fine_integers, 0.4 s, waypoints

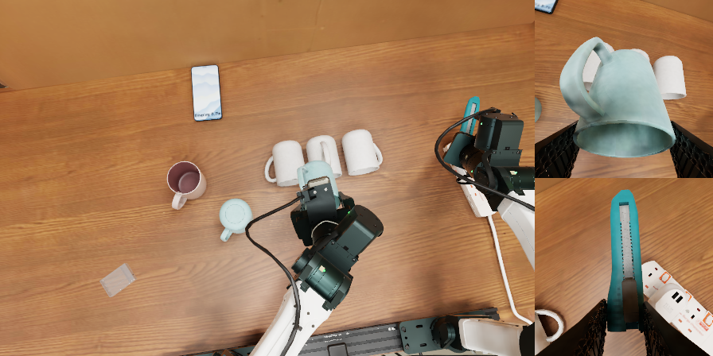R 403 -345 147, 49 -29 -82, -51 -86 0, 32. L 318 -4 181, 65 -13 -75, 7 -97 22, 76. Camera 225 124 957, 20 -3 -98, -15 -99 0
40311,-34477,14718,27573,-7555,8599,3206,31759,-396,18109,27677,2056,10175,7642

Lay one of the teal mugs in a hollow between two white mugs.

40303,-34469,14696,27582,-7543,8600,0,37022,-1037,18247,25641,1857,15276,3534
